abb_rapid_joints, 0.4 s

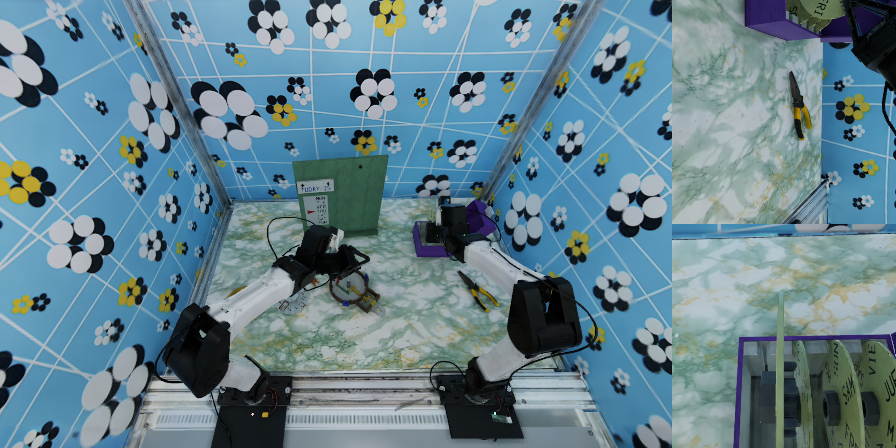R joints 9 93 63 -11 10 7, 457 -264 158, 76 -6 -64, -6 -100 2, 2. L joints -34 81 56 -9 30 -61, 291 3 208, 31 -82 -48, 0 -51 86, 44. Camera -129 66 893, 64 1 -77, 0 -100 -2
T_ROB_R: MoveAbsJ [8.9,92.5,63.5,-11.5,9.8,6.9], vmax, fine, tool0;
T_ROB_R: g_MoveTo 2.1;
T_ROB_L: MoveAbsJ [-34.1,81.0,56.4,-8.6,29.7,-60.9], vmax, fine, tool0;
T_ROB_L: g_MoveTo 43.9;

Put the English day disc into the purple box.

T_ROB_R: MoveAbsJ [9.4,93.0,61.8,-9.0,8.1,7.2], vmax, fine, tool0;
T_ROB_R: g_MoveTo 0.0;
T_ROB_L: g_MoveTo 44.2;
